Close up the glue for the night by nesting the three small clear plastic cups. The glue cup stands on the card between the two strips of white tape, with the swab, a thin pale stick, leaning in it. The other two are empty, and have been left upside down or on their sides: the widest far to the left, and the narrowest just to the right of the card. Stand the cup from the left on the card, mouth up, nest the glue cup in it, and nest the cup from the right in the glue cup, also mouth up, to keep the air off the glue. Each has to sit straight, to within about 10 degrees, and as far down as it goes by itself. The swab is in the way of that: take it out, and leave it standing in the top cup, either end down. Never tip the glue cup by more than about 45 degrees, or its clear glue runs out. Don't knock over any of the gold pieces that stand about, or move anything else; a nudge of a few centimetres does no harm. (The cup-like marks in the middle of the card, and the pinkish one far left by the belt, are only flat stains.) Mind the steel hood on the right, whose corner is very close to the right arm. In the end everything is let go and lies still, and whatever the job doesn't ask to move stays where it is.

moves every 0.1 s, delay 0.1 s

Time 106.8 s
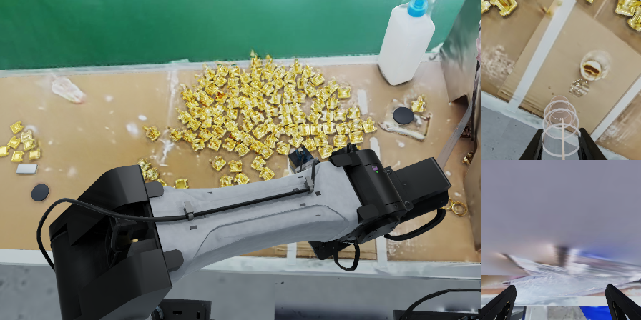C566 R639614276507554584600495495094 L517657292494599515589499546037

L500503501
hold
hold
L500501501500501501518
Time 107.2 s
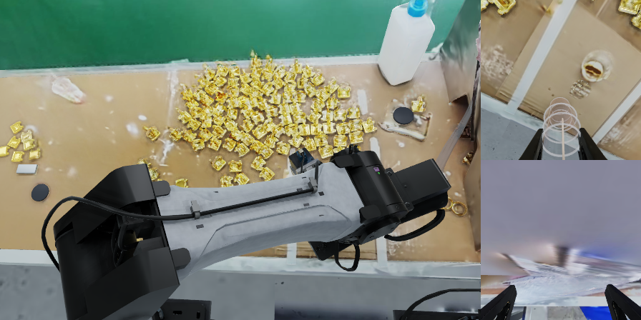C566 R639614276507554584600495495094 L517658292493599515589499546037

L500501501500500501518
L500500501500500501511
hold
L500498501
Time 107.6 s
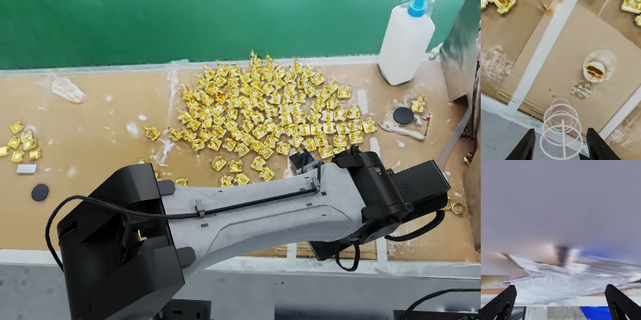C566 R639614276507554584600495495094 L517658292492599515589500546054

L500498501
L500487501500500500513
L500476501500501500513
L500460501501501500527
